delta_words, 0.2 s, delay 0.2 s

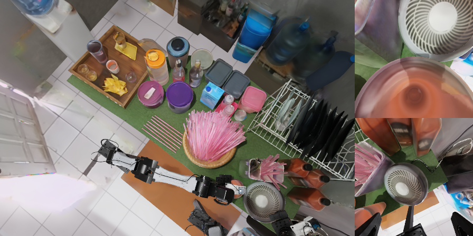R 432 951 -225, 39 90 21, 45 2 -89, 95. L 268 1142 -105, 70 72 -3, -5 0 -100, 79. Camera 1264, 0 98 21, 100 0 0

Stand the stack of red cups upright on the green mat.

R right 0 L right 6 up 5 away 2 tipright 2 close 6
